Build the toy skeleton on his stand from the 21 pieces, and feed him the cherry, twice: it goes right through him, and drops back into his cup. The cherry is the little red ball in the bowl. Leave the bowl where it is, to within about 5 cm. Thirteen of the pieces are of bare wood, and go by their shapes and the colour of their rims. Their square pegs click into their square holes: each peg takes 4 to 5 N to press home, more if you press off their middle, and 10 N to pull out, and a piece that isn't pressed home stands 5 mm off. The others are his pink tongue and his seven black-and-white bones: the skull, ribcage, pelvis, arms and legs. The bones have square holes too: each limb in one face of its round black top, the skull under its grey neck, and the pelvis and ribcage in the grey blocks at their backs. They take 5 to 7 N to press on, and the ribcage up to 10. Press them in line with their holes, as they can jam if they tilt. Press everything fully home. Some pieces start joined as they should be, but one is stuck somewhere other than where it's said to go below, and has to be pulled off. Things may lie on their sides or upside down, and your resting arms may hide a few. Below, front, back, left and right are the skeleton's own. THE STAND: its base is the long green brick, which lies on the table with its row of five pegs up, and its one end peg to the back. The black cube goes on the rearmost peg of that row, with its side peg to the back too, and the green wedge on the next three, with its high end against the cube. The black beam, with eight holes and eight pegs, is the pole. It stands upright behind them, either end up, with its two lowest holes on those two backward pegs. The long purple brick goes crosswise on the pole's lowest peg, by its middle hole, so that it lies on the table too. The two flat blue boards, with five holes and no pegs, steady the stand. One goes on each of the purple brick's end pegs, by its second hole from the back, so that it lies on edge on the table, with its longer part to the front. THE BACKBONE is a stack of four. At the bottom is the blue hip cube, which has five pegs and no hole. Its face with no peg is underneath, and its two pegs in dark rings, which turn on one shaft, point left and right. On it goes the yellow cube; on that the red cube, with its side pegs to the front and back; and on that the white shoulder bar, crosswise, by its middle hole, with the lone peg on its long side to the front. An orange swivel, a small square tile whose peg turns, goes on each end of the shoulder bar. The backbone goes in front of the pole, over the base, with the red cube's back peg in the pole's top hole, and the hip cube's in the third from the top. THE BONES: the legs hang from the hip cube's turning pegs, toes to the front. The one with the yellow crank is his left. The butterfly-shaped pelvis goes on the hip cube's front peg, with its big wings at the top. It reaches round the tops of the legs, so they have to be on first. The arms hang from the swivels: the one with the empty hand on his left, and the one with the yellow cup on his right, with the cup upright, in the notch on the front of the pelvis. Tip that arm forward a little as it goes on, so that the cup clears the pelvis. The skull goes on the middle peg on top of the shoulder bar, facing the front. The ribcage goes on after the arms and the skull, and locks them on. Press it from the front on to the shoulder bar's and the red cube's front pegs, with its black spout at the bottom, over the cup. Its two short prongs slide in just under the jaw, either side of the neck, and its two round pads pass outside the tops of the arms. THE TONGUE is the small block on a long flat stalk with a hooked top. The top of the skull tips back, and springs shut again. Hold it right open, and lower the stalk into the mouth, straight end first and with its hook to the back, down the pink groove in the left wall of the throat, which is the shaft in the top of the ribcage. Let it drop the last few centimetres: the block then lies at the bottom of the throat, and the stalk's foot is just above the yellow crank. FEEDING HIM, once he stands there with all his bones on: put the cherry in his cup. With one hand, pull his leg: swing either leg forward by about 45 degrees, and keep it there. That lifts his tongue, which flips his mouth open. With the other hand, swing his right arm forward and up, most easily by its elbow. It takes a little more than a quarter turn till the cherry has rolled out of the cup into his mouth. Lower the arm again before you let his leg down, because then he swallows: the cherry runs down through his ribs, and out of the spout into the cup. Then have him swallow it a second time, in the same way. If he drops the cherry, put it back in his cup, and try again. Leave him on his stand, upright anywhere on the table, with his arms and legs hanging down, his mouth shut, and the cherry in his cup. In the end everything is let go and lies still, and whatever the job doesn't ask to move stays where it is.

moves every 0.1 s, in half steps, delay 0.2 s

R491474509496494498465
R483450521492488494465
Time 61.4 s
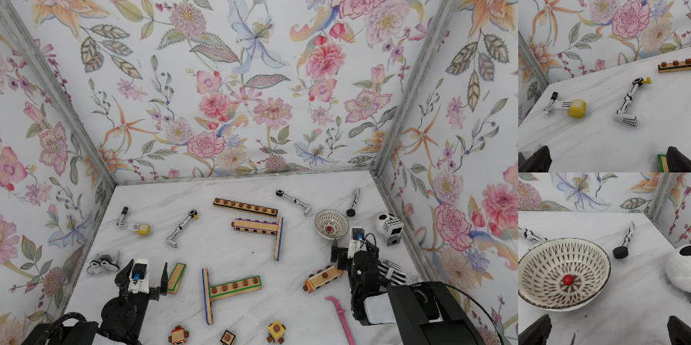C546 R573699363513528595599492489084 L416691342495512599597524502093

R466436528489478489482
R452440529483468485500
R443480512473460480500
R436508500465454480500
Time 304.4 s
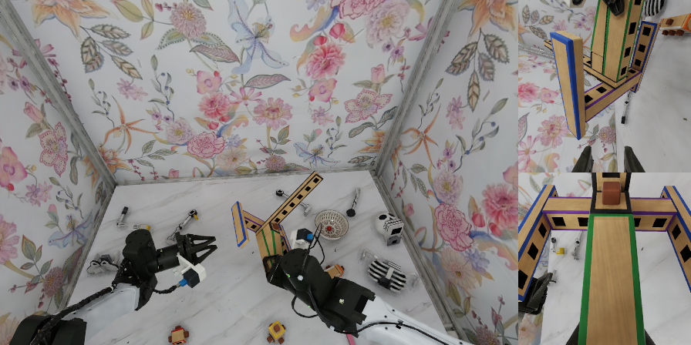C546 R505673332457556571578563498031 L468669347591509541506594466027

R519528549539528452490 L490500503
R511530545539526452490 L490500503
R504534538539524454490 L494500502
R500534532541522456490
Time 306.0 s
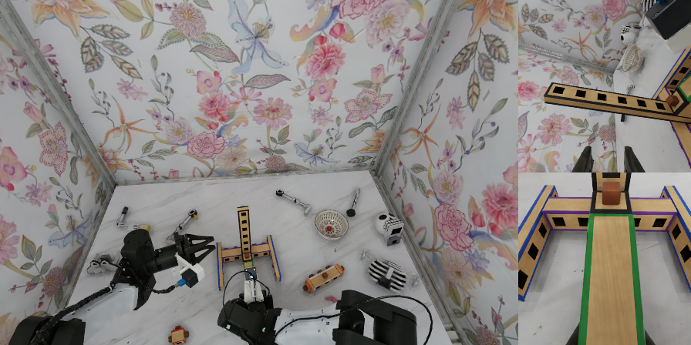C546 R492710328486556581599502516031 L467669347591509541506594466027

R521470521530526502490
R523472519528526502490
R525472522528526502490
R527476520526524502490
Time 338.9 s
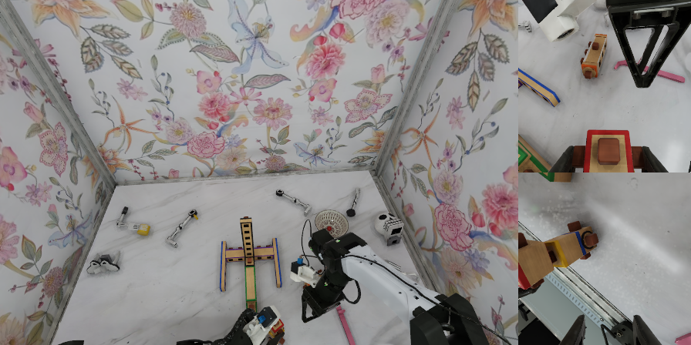C546 R532696304461587469575549543038 L509695300569549554562500421053

R501492486492500501500 L508486500504500492490
R499492486492500501500 L508484500502500492490
R499492486492500501500 L508486500502500492490
R499492488492500501500 L508486500502500492490
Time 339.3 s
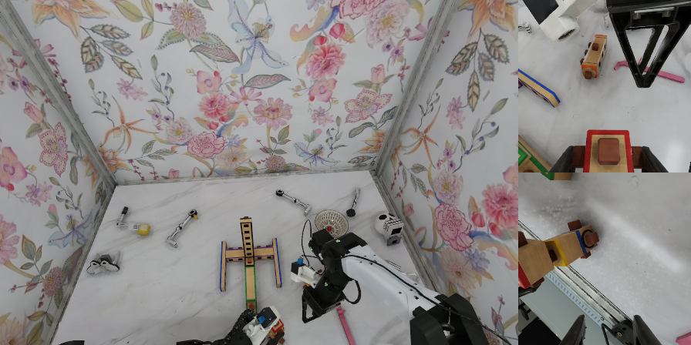C546 R532696303461587469575550543038 L509695300569548554562500421053

R501492486492500501500 L508484500502500492490
R501492488492500501500 L508486500502500492490
R499492488494500502500 L508486500502500492490
R499492488494500502500 L508486500502500492490
R499492488494500502500 L508486500502500492490
R499492488494500502500 L508486500502500492490
R499492488494500502500 L506480498502498492490
R501494490494500502500 L506476498502496492490
R500494492 L504476498504490492490
R500496496 L502476502502486492490
L502478504503482490490
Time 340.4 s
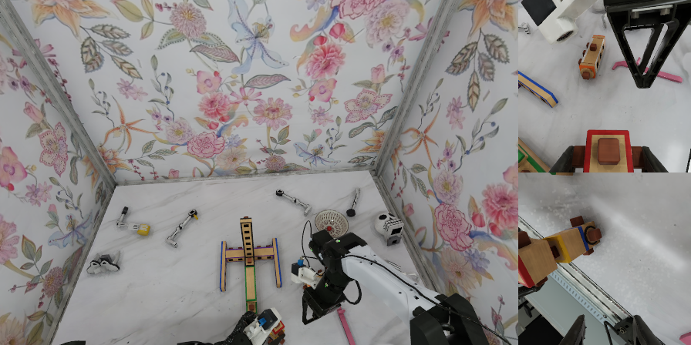C546 R532695302461586467575551542038 L509694299569547555562501421053

L501480508503478490490
L501480508503478490490
L503478508503476490490
L503478508503476490490
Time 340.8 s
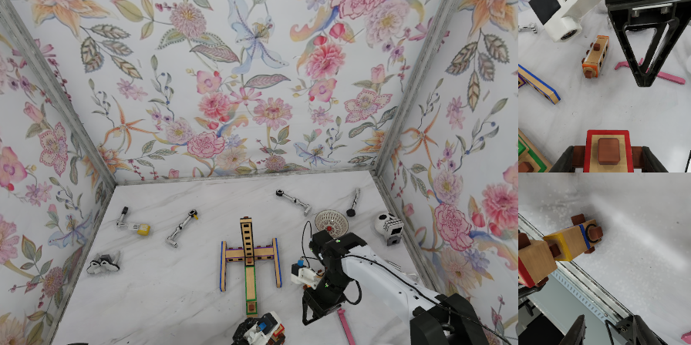C546 R532695302460585466575551541038 L509695298566546559567501425053

L505478508503476490490
L505478510500480492490
L503478510500486492490
L503478510500490494490
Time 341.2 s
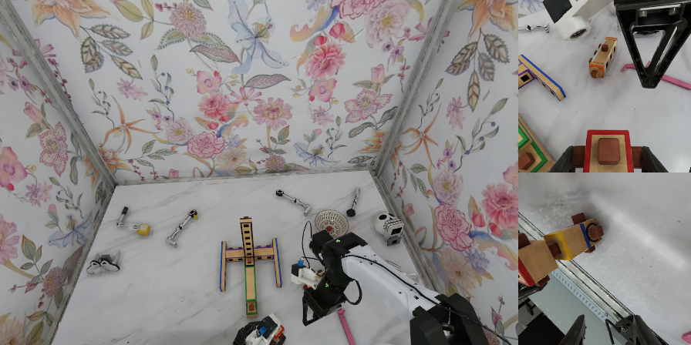C546 R532695302460585466575551541038 L509695297561545566573501432053

L505478508500492494490
L507478508500494494490
L508478506500496494490
L508478506500496494490
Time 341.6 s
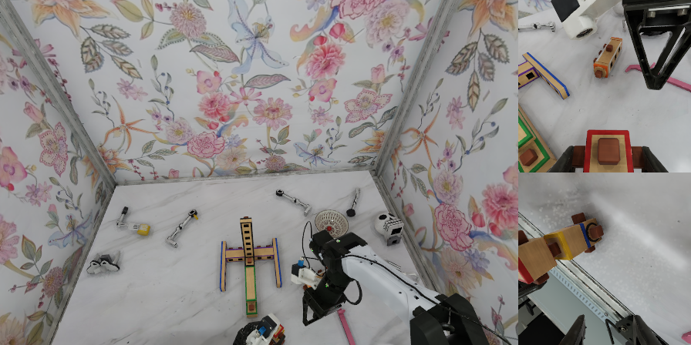C546 R532695302460585466575551541038 L508695298560545567574501433053

L508478506502496494490
L508478506500496494490
L508478506500496494490
L508478506500496494490
L508478506502496494490
L508478506502496494490
L508478506500496494490
L508480506500496494490
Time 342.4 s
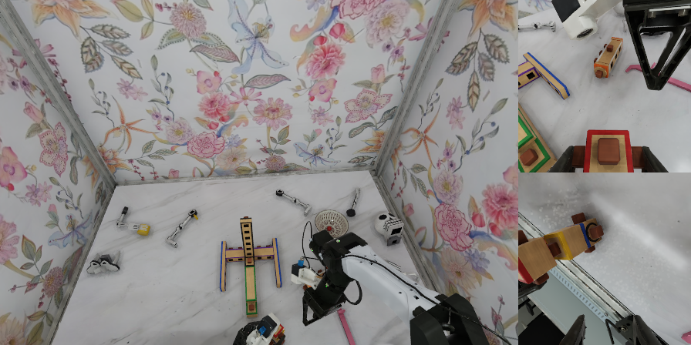C546 R532695302460585466575551541038 L508694298559545567574501433053

L512472507500496492490
L513466509503494490490
L513462511503494488490
L513460513503494488490
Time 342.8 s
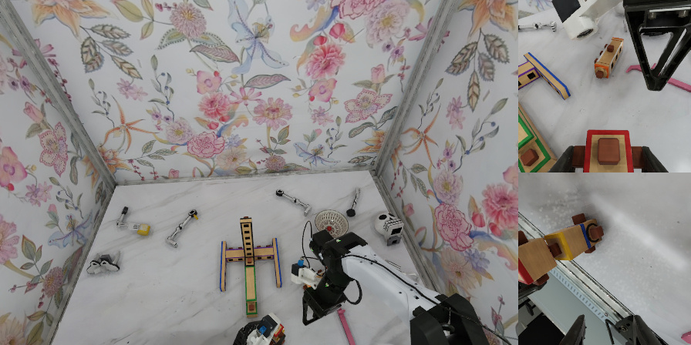C546 R532695302460585466575551542038 L509693298559544567575501434053

L511468511503494488490
L509470509503496490490
L506480504500496492490
L504486502500498494490
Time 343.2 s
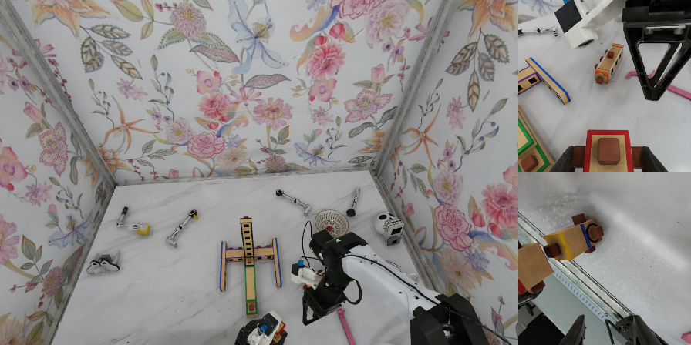C546 R532695302460585466575551542038 L510692299559543568575500434053

L502490502500500496490
L500496500
L500498500500500498490
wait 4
L500504500
L500510500
L500514500
L500510500
hold
L502494500500500494490
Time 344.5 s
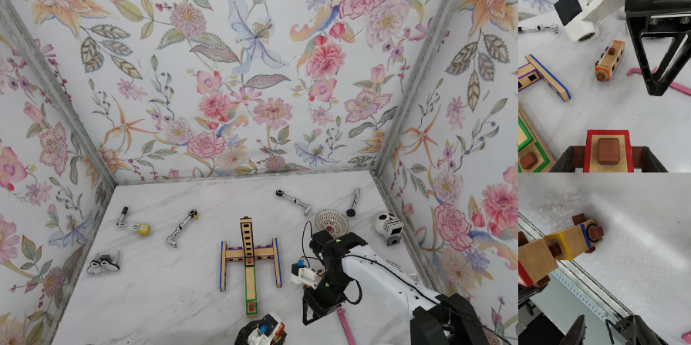C546 R532695302460585466575551542038 L509695299558544568576501435053

L502496500
hold
hold
hold
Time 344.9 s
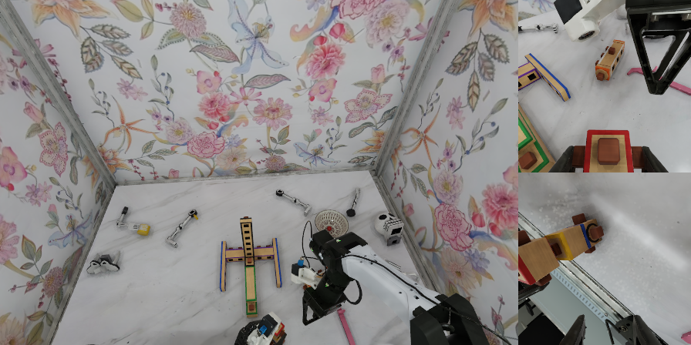C546 R532695302460585466575551542038 L509694299559543568576500435053

hold
hold
hold
hold
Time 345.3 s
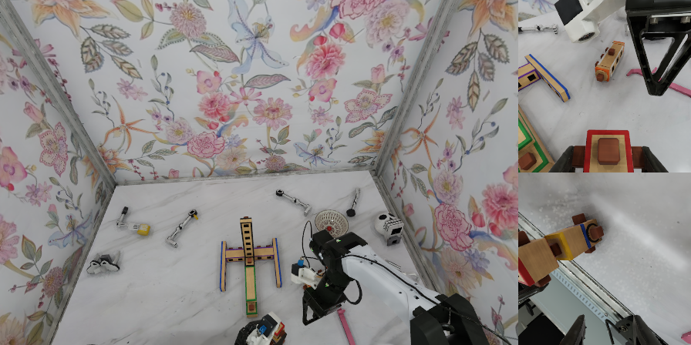C546 R532695302460585466575551542038 L509694299559543568576500435053

hold
hold
L500506500
L500512500
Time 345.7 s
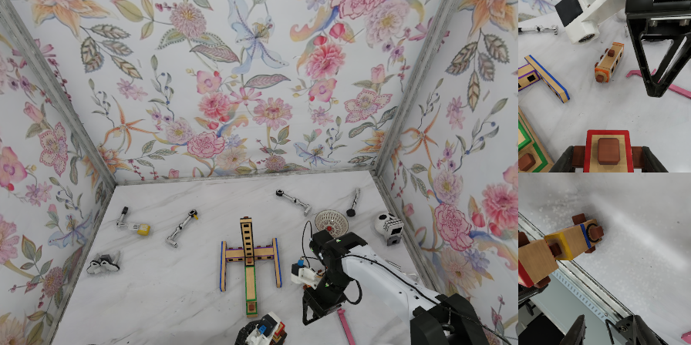C546 R532695302460585466575551542038 L510694299560542568576499435053

L500514500
L500508500
hold
hold
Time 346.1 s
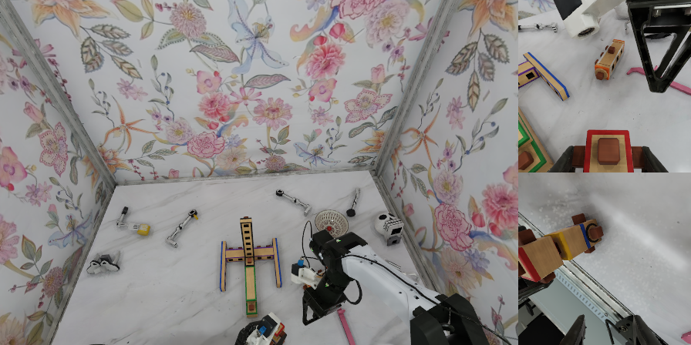C546 R532695302460585466575551542038 L509696299559543568576500435053

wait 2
L500504500
L498510500500500502490
L498514500
L496514498500500504490
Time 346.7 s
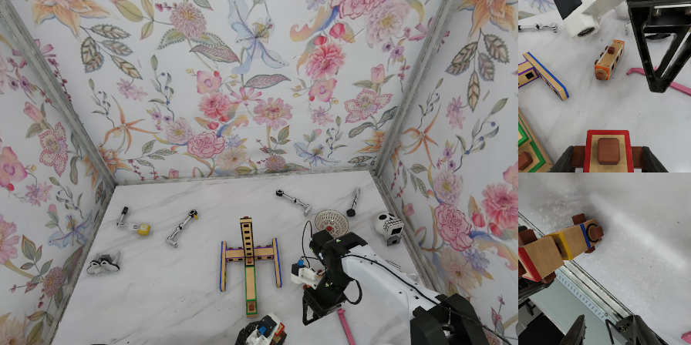C546 R532695302460585466575551542038 L509696299560542568576499435053

L496516498
L494518498498500506490
L494520498498500506490
L494522498498502508490
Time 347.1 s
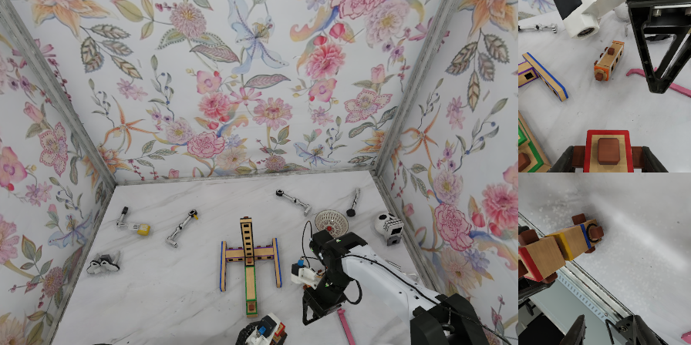C546 R532695302460585466575551542038 L510696299560541569576498435053

L494522498500502508490
L492522498499502510490
L488530495495502510490
L486540495491502509490
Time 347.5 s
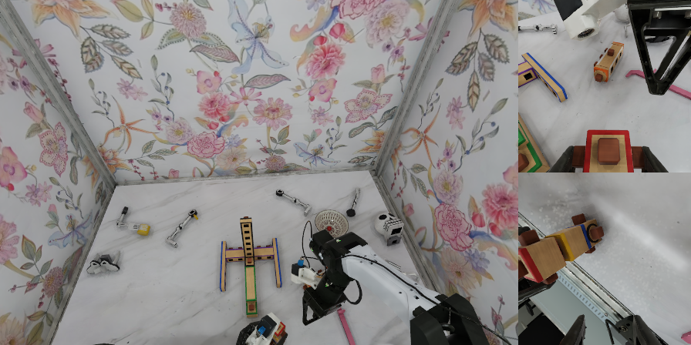C546 R532695302460585466575551542038 L510696299560540569576497435053

L482548493499504516490
L481556491505504522490
L479562489494506532490
L475568488483506541490
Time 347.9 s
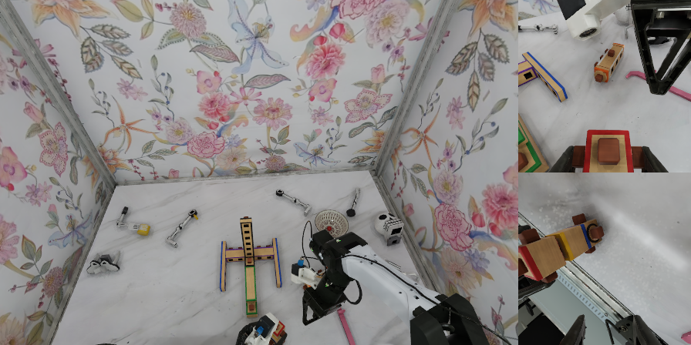C546 R532695302460585466575551542038 L510696299561538570576496435053

L481554491490506539490
L487538491500504532490
L487534491497506518490
L486532493492506505490
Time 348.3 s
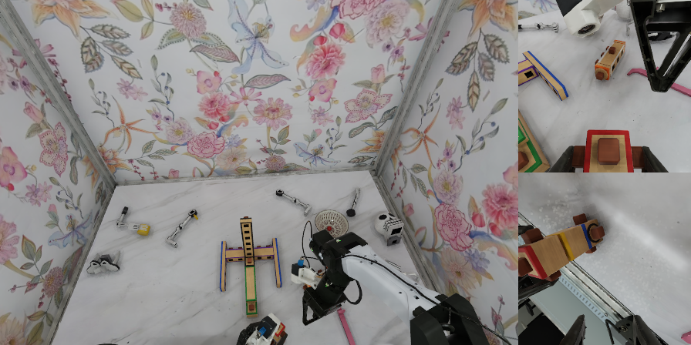C546 R532695302460585466575551542038 L510697299559542569576499435053

L480546493497504514490
L479558489503506522490
L491534491501506518490
L496510498497502512490
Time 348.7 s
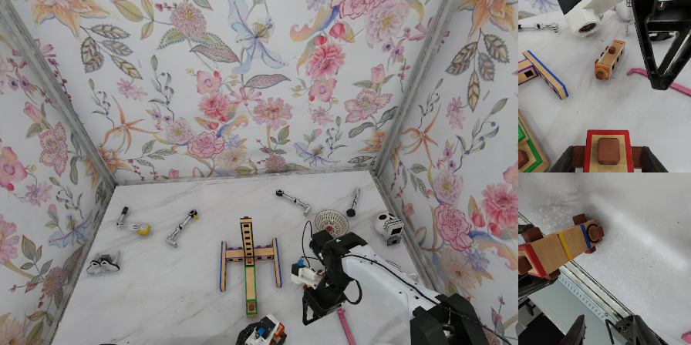C546 R532695302460585466575551542038 L510697299560539570576498435053

L498502500496502508490
L502494500496502504490
L504494498
L504494498
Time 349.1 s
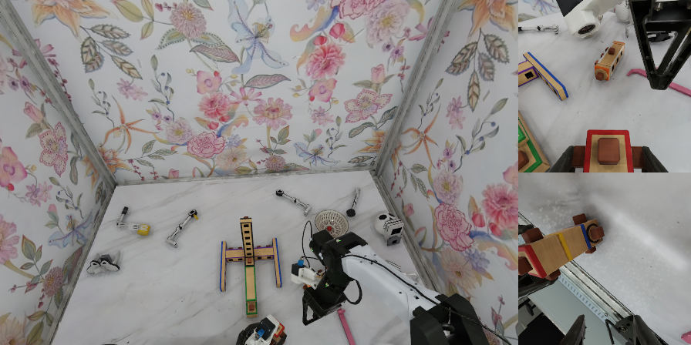C546 R532695302460585466575551542038 L509697299560540569576498435053

L504494498
L506494498
L506494498
L506494498
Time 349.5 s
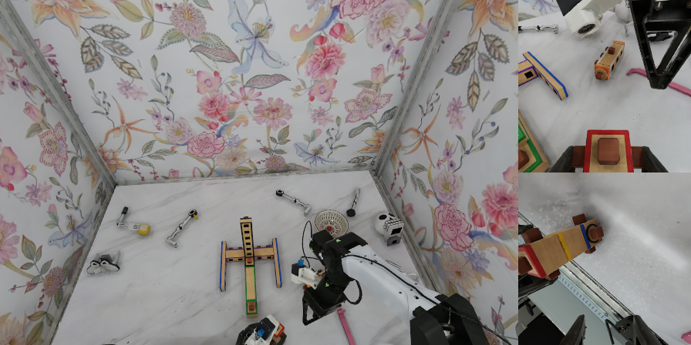C546 R532695302460585466575551542038 L509697299560540569576498435053

L506494498
L506494498
L504494498
L504494500
L502494500
L502494502
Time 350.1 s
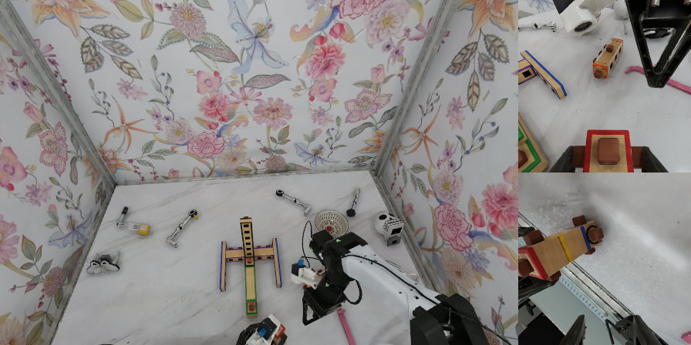C546 R532695302460585466575551542038 L510697298560542568575499434053

L502494502
R514492525514504505500 L502496502500500498516
R531486550528508508500 L500498500500500500516
R531484550530506508500 L500500500500500500514
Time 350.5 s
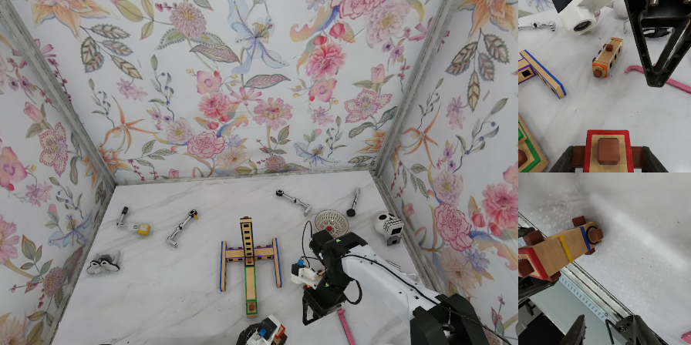C546 R532695302460585467575552541038 L510697298560542568575499434053

R539478557540504506500
R546476563544502505500 L502496502
R545480557540502502500 L502494502
R551478557544502499500 L487486485
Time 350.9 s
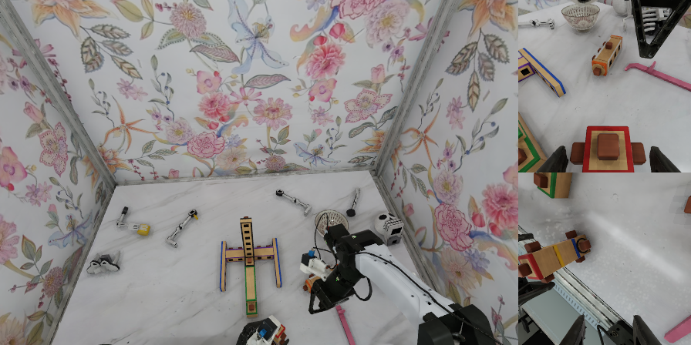C546 R538692310453586481576550541038 L510698298560543567575499434067

R557476558546500495500 L472476470
R553476551542500495500 L468474470
R559474550545502489500 L462472472
R565470550545502487500 L461474480501494508500
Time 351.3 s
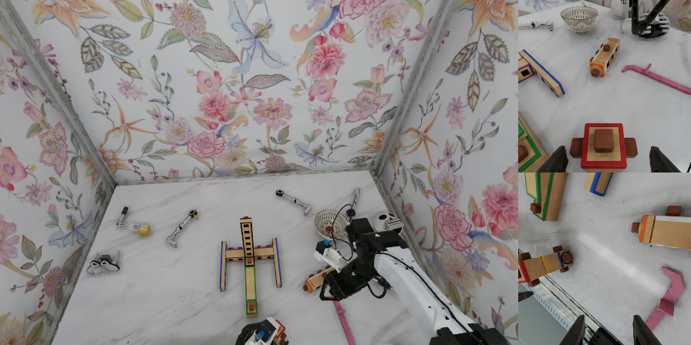C546 R546689318452588500578543545038 L509693294563541566573496432067

R561472546543502487500 L463480484501494512500
R567470544543504483500 L484470499501496520475
R573466543543504479500 L505462510500500526475
R568468538539504480500 L515462515500502526487
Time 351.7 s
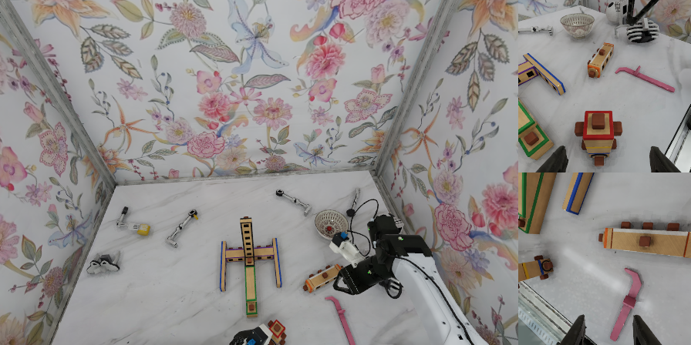C546 R555686323455588516582533547038 L505688290562543565573497432055

R574464537542504477500 L523478521498508532500
R578462533542504473500 L526498532495512542500
R570464528538504474500 L526508528496512540500
R559466526532502474500 L536520534491518542500
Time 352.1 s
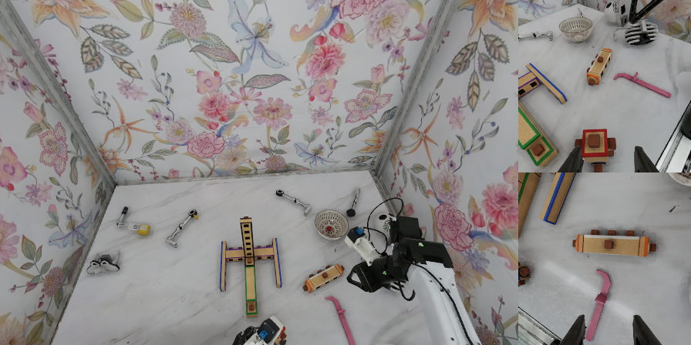C546 R567681327464587534587518546038 L511679294558552563572504431043

R551470523528500476500 L542532541487522545500
R541476521523500479500 L534530536490518535500
R529478518519500483500 L534534538488520531500
R519482517515498487500 L532542540484522531500
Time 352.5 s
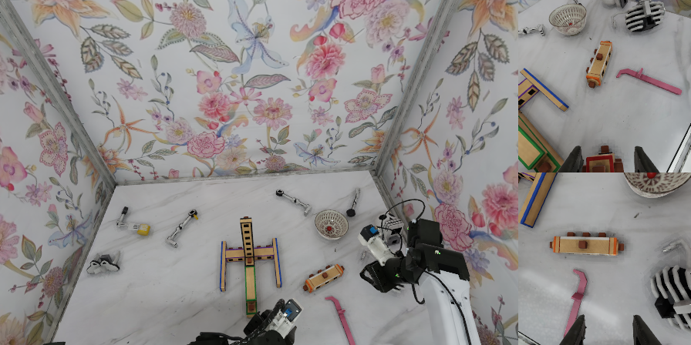C546 R573679328470586541589509546038 L517680301552563557567510427043

R515486517513500489500 L537538546484520529500
R515486517513500489500 L537544554482520525500
R515486517513500491500 L533552550483522523500
R513486515511500491500 L533556554481524523500
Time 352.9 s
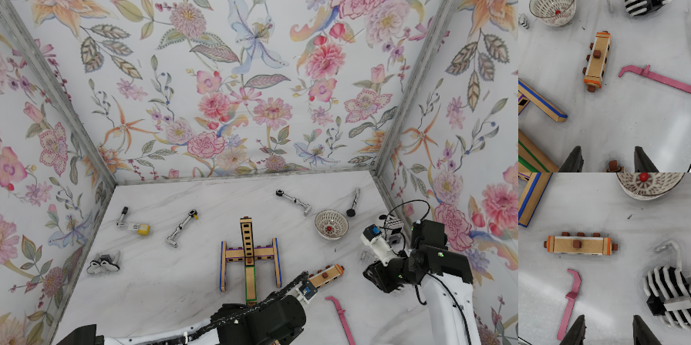C546 R574678328471586542588507546038 L523685309548574547561511421043

R513486515511502491500 L529562556481522519500
R513486515511500491500 L525562552481522515500
R513486515511500491500 L521560545481520513500
R513486515511500491500 L518548531485516509500
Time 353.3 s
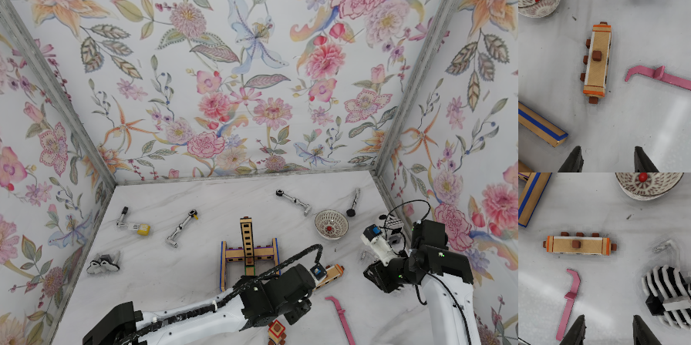C546 R574678328471586543588507547038 L527693320544582536554508416043

R513486515511502491500 L514542525490514505500
R511486515511502491500 L511538519492512505500
R511488515511502491500 L511534521494510504500
R509488513508502493500 L511532521494508504500
